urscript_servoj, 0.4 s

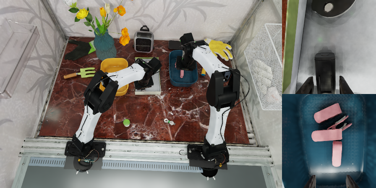R joints 17 122 104 -59 3 19, 455 -199 85, 24 -1 -97, -8 -100 -1, 42. L joints -41 126 97 -53 -11 -56, 363 30 28, 24 5 -97, 27 -96 2, 35. Camera -130 27 891, 45 1 -89, 3 -100 1
servoj([0.3001, 2.1280, 1.8158, -1.0265, 0.0563, 0.3290]) # right
rq_move(139) # right
servoj([-0.7220, 2.2041, 1.6966, -0.9207, -0.1885, -0.9818]) # left
rq_move(157) # left

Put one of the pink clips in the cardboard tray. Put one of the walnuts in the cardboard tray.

servoj([0.2877, 2.1079, 1.8180, -1.0483, 0.0760, 0.3311]) # right
rq_move(140) # right
servoj([-0.7153, 2.2233, 1.6997, -0.9278, -0.2039, -0.9903]) # left
rq_move(145) # left
